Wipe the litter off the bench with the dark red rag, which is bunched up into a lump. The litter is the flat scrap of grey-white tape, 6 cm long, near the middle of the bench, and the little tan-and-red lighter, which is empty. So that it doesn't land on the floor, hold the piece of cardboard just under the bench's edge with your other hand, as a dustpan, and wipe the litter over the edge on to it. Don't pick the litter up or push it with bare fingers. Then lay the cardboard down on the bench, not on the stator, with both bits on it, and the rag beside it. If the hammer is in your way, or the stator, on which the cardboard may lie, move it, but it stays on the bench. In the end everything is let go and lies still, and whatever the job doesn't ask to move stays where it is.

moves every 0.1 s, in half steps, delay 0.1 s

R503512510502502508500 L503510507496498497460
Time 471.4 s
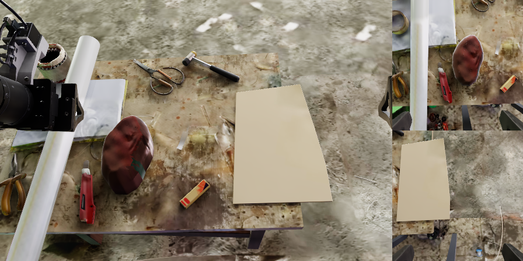C557 R570600317501588547600501495092 L431600323501589546600501496083

R505522520501504515500 L505522515495494494460
R506542539504506531500 L512542530490490489460
R507554556507510543500 L516560543486486485477
R506562568511510550500 L520570555484482481487
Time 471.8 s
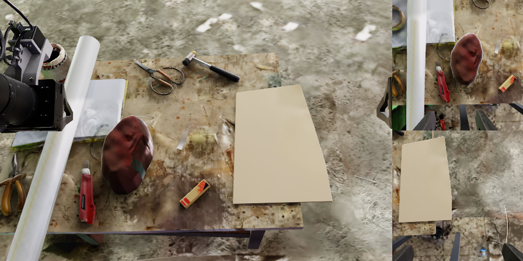C557 R572607320494589545599510492092 L432605325503591541600497499032

R502558574514512553500 L520572561486478480500
R496534562515508541500 L519552549491482482500
R496530562516510543500 L521552548491480482500
R498530565517510545500 L524554551491480480500
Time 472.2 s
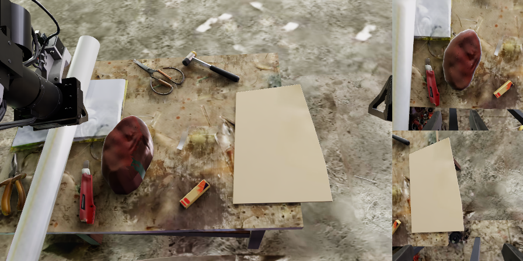C557 R573616328479586548595530488092 L434615332506594533599491508030

R499530554513510540500 L523550544491484482500
R503538556512510543500 L525560548488484479500
R500538560513512547500 L528562549487482477500
R500528551514510542500 L524550542491484480500
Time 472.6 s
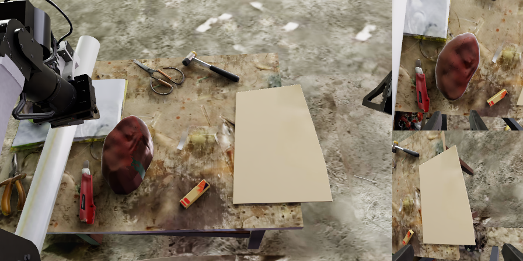C557 R574624335467579552587546484092 L436624339510596527597485518030

R502534555511510546500 L527558543490484478500
R503534558514510549500 L528562544490484478500
R502528550512510543500 L527556538491486480500
R503536552511510546500 L527566534490488483500
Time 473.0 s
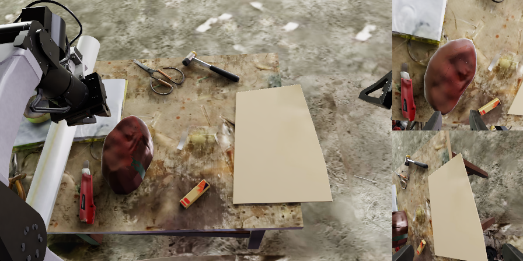C557 R575632342457571555576562480092 L438633345515596522594479526030

R503536558513512549500 L525568530493490486500
R503526547512510543500 L522550523495494489500
R505534548509510547500 L518546518497496490500
R506532555513512549500 L517540516498498492500
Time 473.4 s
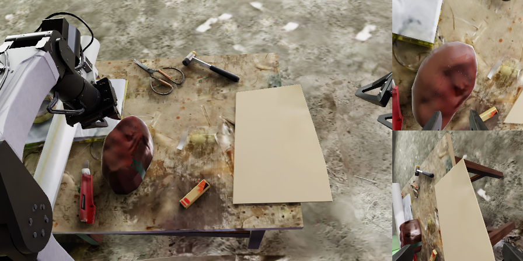C557 R576640349448562559563574477092 L440641348517596520593477530030

R505522547512508543500 L514532511499498494500
R505534547511510546500 L514524507499500494500
R508532554513510549500 L513516505497500495500
R507524543512508543500 L512514501497500495500
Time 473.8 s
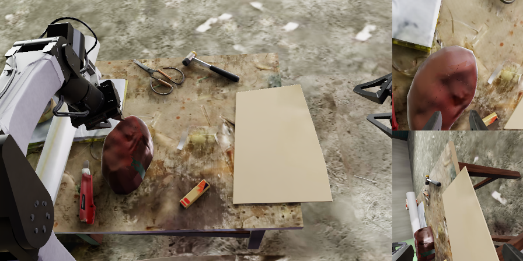C557 R577647357442550564547585477092 L440643349518596521592476530030

R506532546511508546500 L512512501497500495500
R504534549513508549500 L512512501497500493500
R503526543514506542500 L511512499496500495500
R487536542514500540500 L507510497
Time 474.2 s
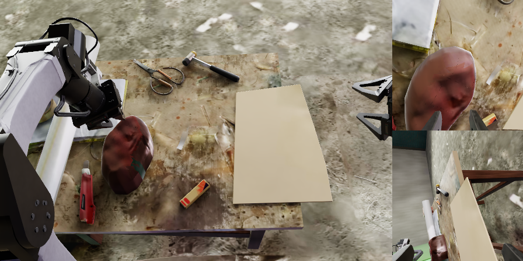C557 R579656364438537569528593476092 L441644350519596520592475531030

R470534543519494535500 L505504497
R462540549524492533500
R461528534519490526500
R453524531520488524500
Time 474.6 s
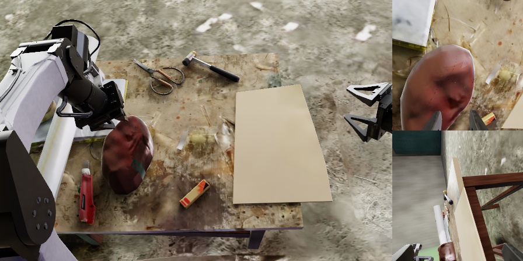C557 R575666370434523572513597481092 L442645349520596519592475531030

R452518534526488521500
R446532539527486520500
R451528528521486516500
R449510533522488514500
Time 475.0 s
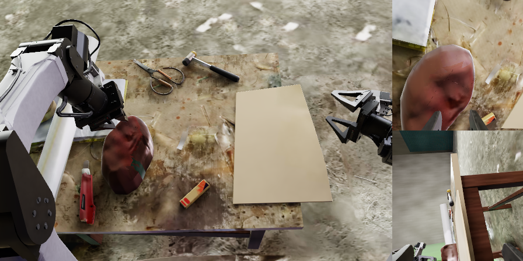C557 R568676374430512571503599486092 L442645349520596519592475531030

R449488542527490509500
R454484542525490506500
R448494534516492506500
R452494530511496504500
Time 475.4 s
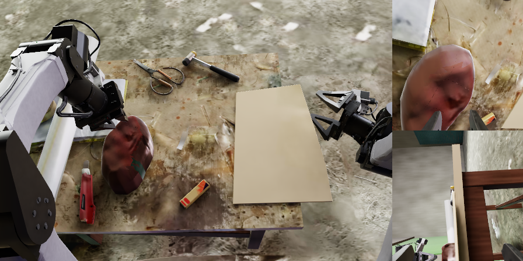C557 R559676379426504567500600495092 L442645349520596519592475531030

R461494530510500502500
R468496526507502501500
R474500524
R482502522
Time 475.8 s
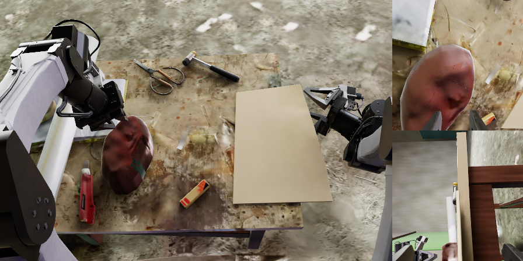C557 R554675382425502566500600497092 L442645349520596519592475531030

R484504521
R484504519
R484506519
R482504518
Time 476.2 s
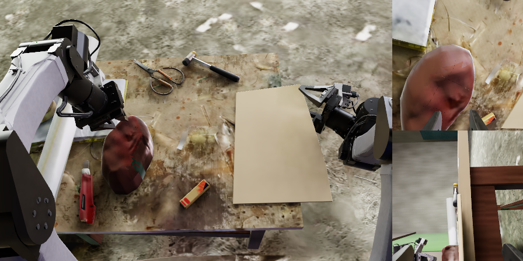C557 R552675384426502567500600497092 L442645349520596519592475531030

R484504517
R489506514
R493506512
R496506511
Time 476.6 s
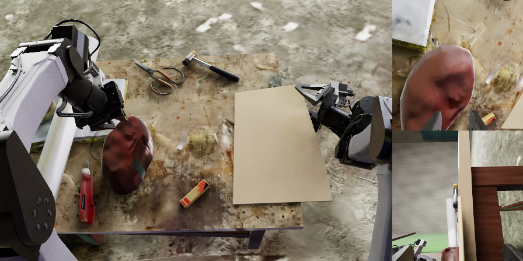C557 R550675385426502567500600498092 L442645349520596519592475531030

R495506509
R495506509
R495506509
R496506506
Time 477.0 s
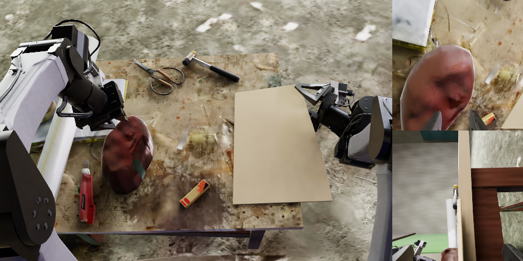C557 R550676386426502567500600498092 L442645349520596519592475531030

R497502504
hold
R500496500
hold
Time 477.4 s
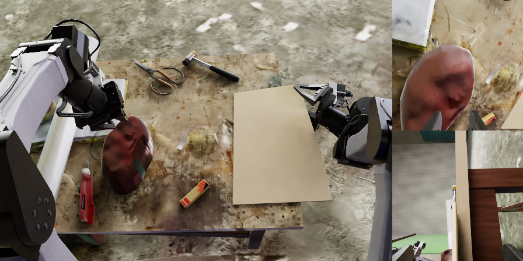C557 R549676386426501568500600498092 L442645349520596519592475531030

hold
hold
hold
R500500500500500500460 L496504497500498500500
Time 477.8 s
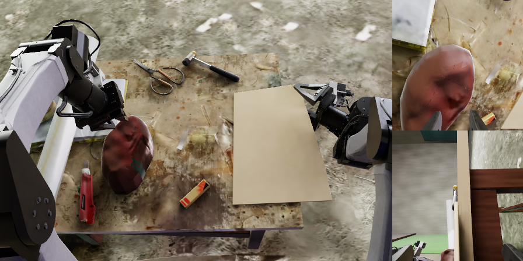C557 R549676386426501568500600498092 L442645349520596519592475531030

R500500500500500500460 L497508493500496500500
R500500500500500500460 L496512491
R500500500500500500465 L496516487500494500500
R500500500500500500475 L494516487502492499500
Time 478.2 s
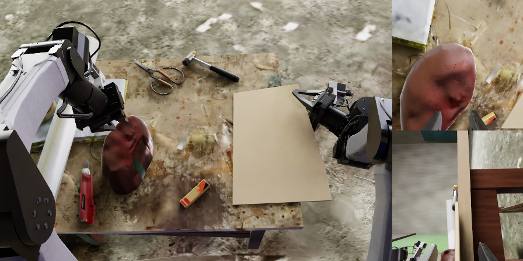C557 R549676386426501568500600498023 L442647348520597517591475533030

R500500500500500500491 L491510491504492500500
L493504499507494501500
L494502505512496501500
L494496505512496501500
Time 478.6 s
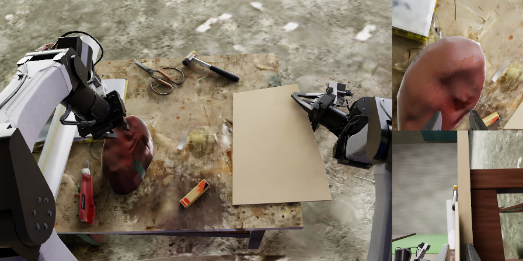C557 R549676386426501568500600498018 L442650346520597515591476534030

L494498505510496502500
L494496505512496501500
L494496505510498502500
L493500503510498502500
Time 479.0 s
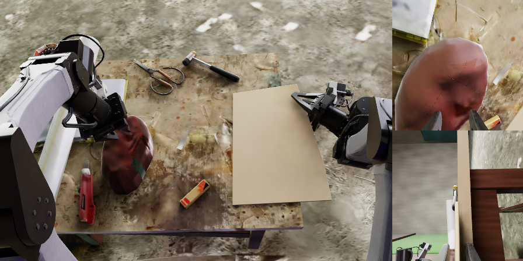C557 R549676386426501568500600498018 L442652346520597516591475535030

L494500505510498502500
L493498503510498502500
L493500503509498500500
L493504503507498501500
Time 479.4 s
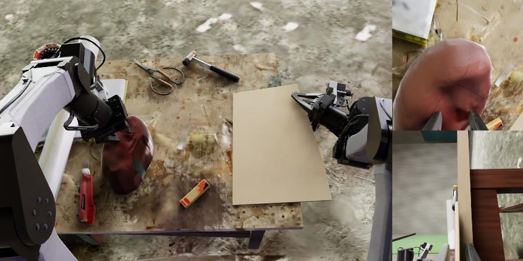C557 R549676386426501568500600498018 L442654346520597516591475534030

L493502503507498501500
L495506503507498501500
L495512503507498501500
L500500500500500500500
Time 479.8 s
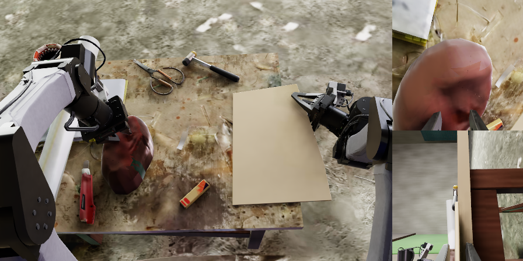C557 R549676386426501568500600498018 L442654347520596517591475534030

hold
L498498501
hold
hold
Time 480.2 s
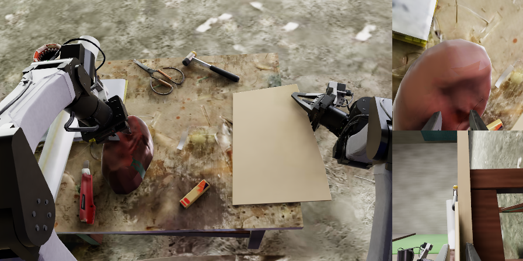C557 R549676386426501568500600498018 L442654347520596518591475534030

hold
R500500500500500500481 L498502501500500500470
R500500500500500500481 L498504501500500500470
R500500500500500500495 L497506499500500500489
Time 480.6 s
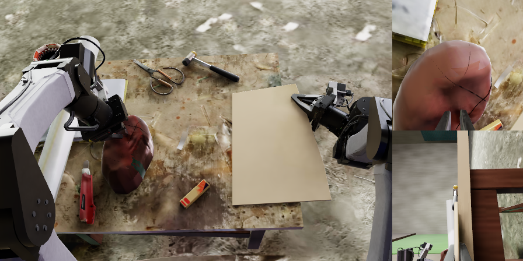C557 R549676386426501568500600498004 L442653347520596518591475534009

L497506499500500500491
L499506498500500500491
L498506496498500501491
L498506496
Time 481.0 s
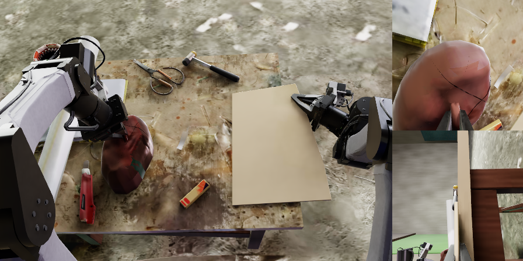C557 R549676386426501568500600499004 L442654347520596518591475534009

L498506496
L498506496
L498506496
L500504496
L500504496
L500504496
L498504496
L498504496
L500504496
L501504497
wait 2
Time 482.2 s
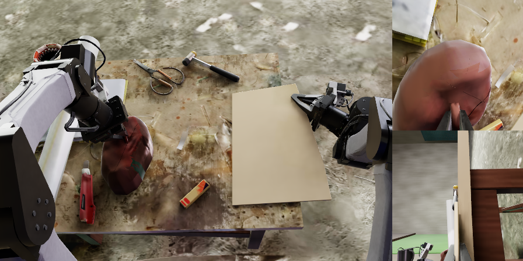C557 R549676386426501568500600499004 L442654347520596517591475534009

hold
R520498495 L501478497504498494491
R539498488 L503458496506496488491
R565496482 L507428492511492481491
R586494476 L511398490515490475491
R592494474 L513382489518490473491
R590494470498494501496 L521376479524490471491
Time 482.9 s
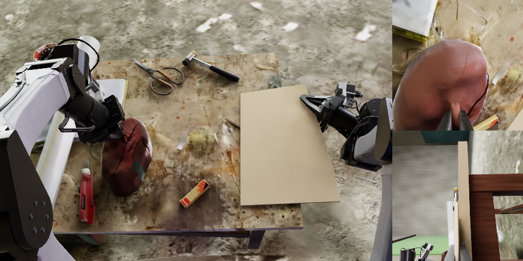C557 R560675384429501570500600499004 L442649345525595519588469537009

R581494470498490501496 L527386467525490468491
R577498470496488502496 L528398458524488466491
R580504468495488503496 L535424439522488463491
R584510467493488503496 L539446428521488461491
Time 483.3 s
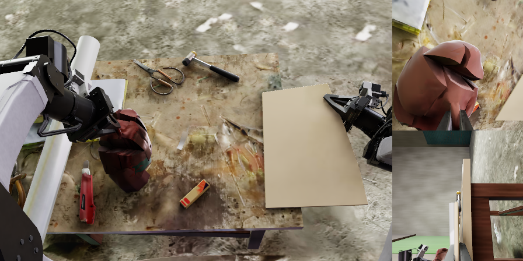C557 R573673382428499569501600502005 L443638340534589529581456539009

R581516466493488503496 L541456427524490462491
R566538466491488504496 L540454435531488463491
R550558470491488504496 L540454441536488463491
R535570470491488504496 L538454449536490465491
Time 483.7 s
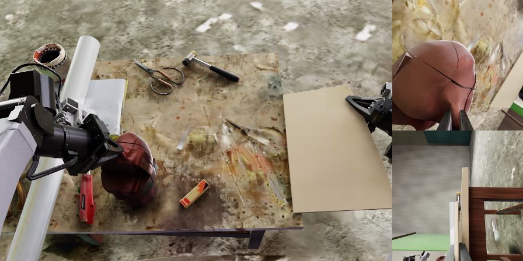C557 R586676380427500568500600500005 L448638323545582535570443543009

R518568472496490502496 L538454449536490463491
R509558473502490499496 L538454449537490462491
R505548478504492498496 L536454450536492465491
R503526483504494498496 L535480466535494468491
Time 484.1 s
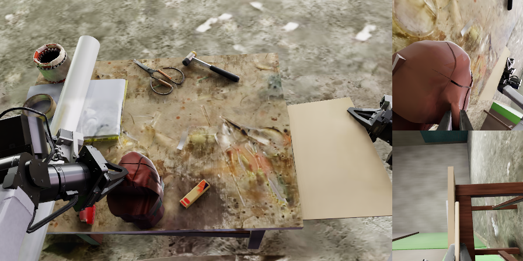C557 R587687378425501567498600497005 L452638311552572546557430543009

R507504488504494498496 L533508480533496471491
R508494489504496498496 L524512495525500477491
R495494489504494498496 L516504534524502484492
R483496488 L509506565518502491491
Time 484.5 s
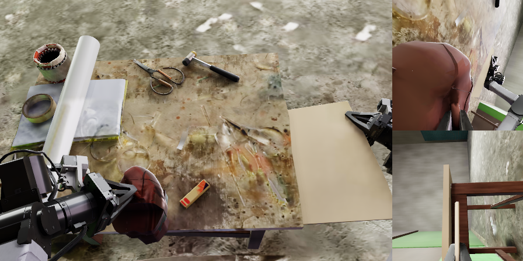C557 R587687377425500566499600498005 L455643308558562553549421538009

R478498486 L508510572515502495491
R471500485 L505514575515500499491
R463500487496494502496 L501512571514498502491
R462496489496494502496 L500506569515498504491
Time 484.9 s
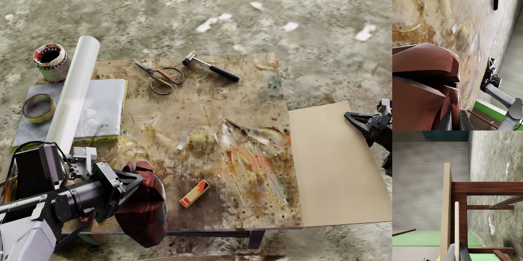C557 R583689376424500565499600499005 L457649317562560551546420539009

R468492493 L496494571520498504491
R483484497 L494492552515496504491
R488480499 L490496540513494505491
R489476501 L490502531510494506491
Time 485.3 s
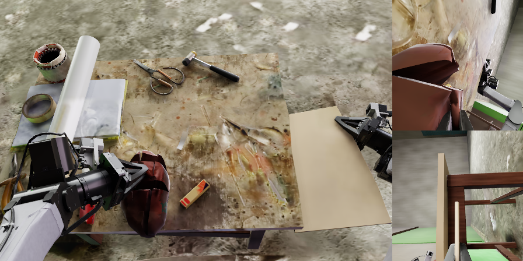C557 R580690375423501563498600497005 L458650322563558553545418536009

R487476500 L491506527510496506491
R487474502 L492512524508496507492
R490472503 L491516518507496505492
R490470503502500499496 L492522515505496506491
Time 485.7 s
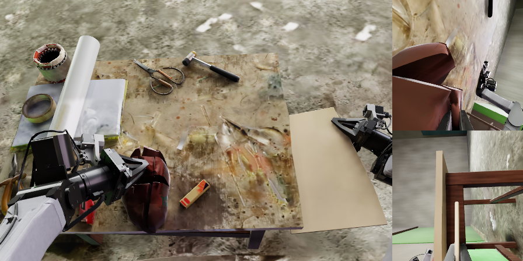C557 R577691375423501563499600497004 L458651325563556554545417533009

R492470502 L492526511503494505491
R495470503 L492524506499494507492
R497468504 L490524503497494508492
R502466504 L487524500495494509492
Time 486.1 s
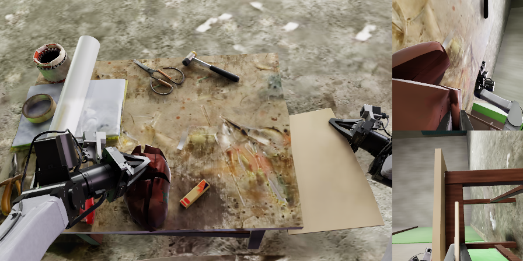C557 R576691374422501563499600497004 L458651327564553555545416530009

R502468504 L487524500495492509492
R502468504 L486524498495492509492
R503466505 L486524498495492509491
R503466505 L486524498495492509492
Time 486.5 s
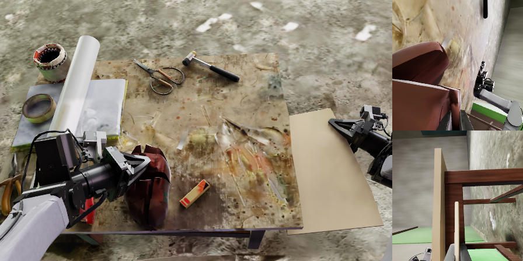C557 R576690374423501563499600497004 L458651327564553555544416530009

R503468507 L488524497495494509492
R503480505 L488524497495494509492
L488524497495494509491
R499508498 L488524497495494509492
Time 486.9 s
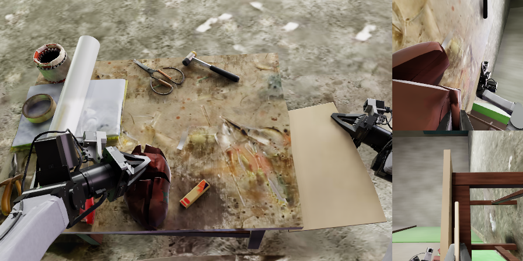C557 R576686375423500563500600500004 L458651327564553556544415530009

R498510496 L488524497495494509492
R499510498 L488524497495494509492
R499510498 L488524497495494509492
R499510498 L488524497495494509492
R499508498 L488524497495494509492
R499508498 L488524497495494509492
R499508498 L488524497494494510492
R499508498 L489524496494494510491
R499508498 L489524496494494510492
R499508498 L487524495495494509492
R499508498 L485524496494492510492
R499506498 L487524495494492510492
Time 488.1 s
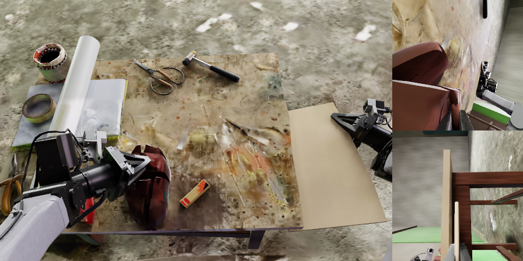C557 R576686375423500563499600499004 L458651327564553556544415530009

R499506498 L487524495494494510492
R499506498 L487524495494492510492
R499506498 L485524496494492510492
R499506498 L487524495494494510492
R499506498 L485524496494492510492
R499506498 L516524497494494510491
R499506498 L547524497494494510492
R499506498 L569524496494492510492
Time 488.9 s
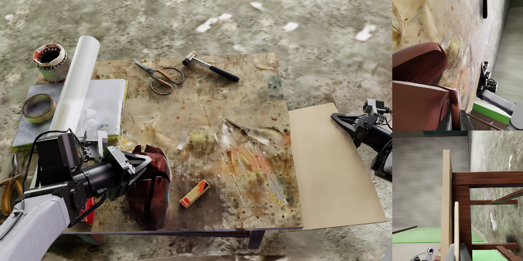C557 R576686375423500563499600499004 L463652328563555555548417528009

R499506498 L578520492493490503492
R499504498 L577512494493486499492
L555508498492486497492
L556508497492486497492
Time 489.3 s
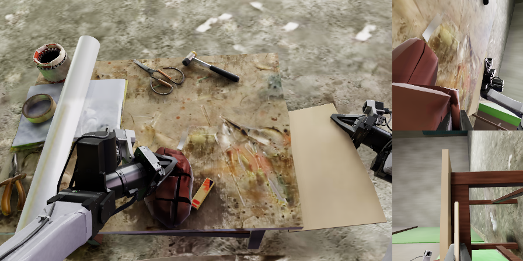C557 R576687375423501563499600498004 L476653327562556555550418528009

L561510498493486499492
L578510496495490498491
L559508498495490498492
L557508499492490497492
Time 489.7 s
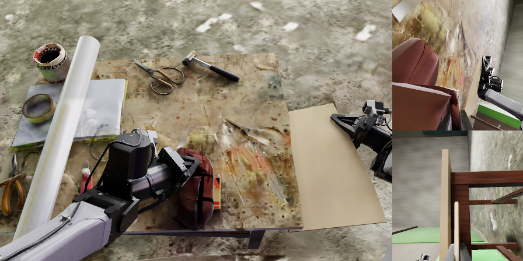C557 R576687375423501563499600498004 L487653326561556556550418528009

L564508498490490498492
L582510494491494500492
L564510494491494500492
L564510494491492500492
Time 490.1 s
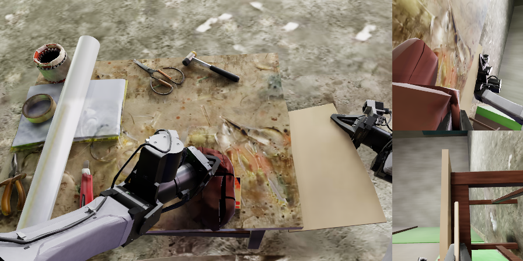C557 R576687375423501563499600498004 L499653326561556557549418528009

L566510495491492500492
L585510493491496500492
L567510492493496499492
L565510491493496499492
